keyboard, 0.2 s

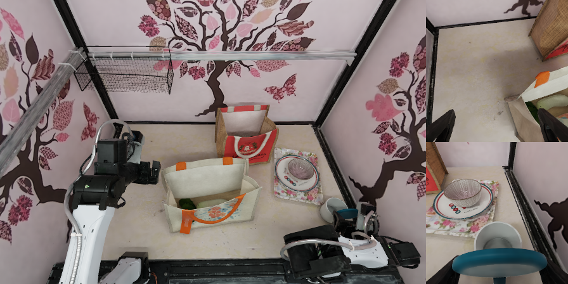R 508 771 294, 9 40 91, 100 -1 -9, 86. L -217 588 386, 11 70 71, 99 0 -14, 95. Camera 896, 1 77 64, 100 -2 0

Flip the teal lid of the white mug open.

R> f2 s2 i3 x41
